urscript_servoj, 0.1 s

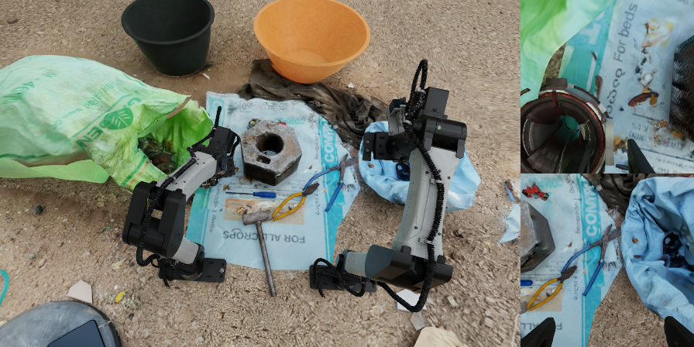R joints -13 76 98 -84 -5 -11, 272 -276 301, 47 -1 -88, -1 -100 1, 94. L joints -14 83 51 -36 -12 -26, 316 183 73, 40 10 -91, 24 -97 -1, 33. Camera -159 35 894, 50 1 -87, 6 -100 2
servoj([-0.2250, 1.3322, 1.7078, -1.4684, -0.0903, -0.1938]) # right
rq_move(0) # right
servoj([-0.2508, 1.4568, 0.8962, -0.6340, -0.2017, -0.4513]) # left
rq_move(166) # left

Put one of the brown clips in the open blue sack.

servoj([-0.2339, 1.4725, 0.8691, -0.5929, -0.1924, -0.4324]) # left
rq_move(169) # left
